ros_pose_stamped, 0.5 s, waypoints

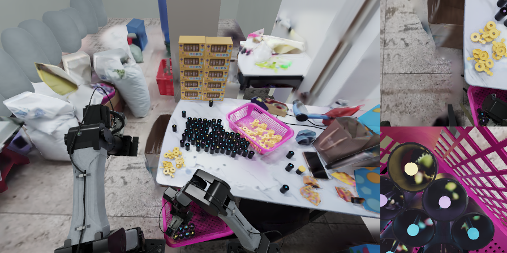R 147 76 -146, -18 10 -98, 51 86 0, 27. L 276 276 318, 50 1 -87, 0 -100 0, 92. Camera -96 19 846, 68 2 -74, 3 -100 0
right_pose: {position: {x: 0.1470, y: 0.0757, z: -0.1456}, orientation: {x: -0.263, y: -0.959, z: -0.027, w: 0.101}}
right_gripper: {position: 0.0274}
left_pose: {position: {x: 0.2757, y: 0.2762, z: 0.3175}, orientation: {x: -0.966, y: 0.000, z: -0.258, w: 0.003}}
left_gripper: {position: 0.0922}

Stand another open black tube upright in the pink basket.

right_pose: {position: {x: 0.1441, y: 0.0791, z: -0.1465}, orientation: {x: -0.267, y: -0.958, z: -0.026, w: 0.101}}
right_gripper: {position: 0.0165}
left_pose: {position: {x: 0.2759, y: 0.2762, z: 0.3177}, orientation: {x: -0.966, y: -0.001, z: -0.259, w: 0.002}}
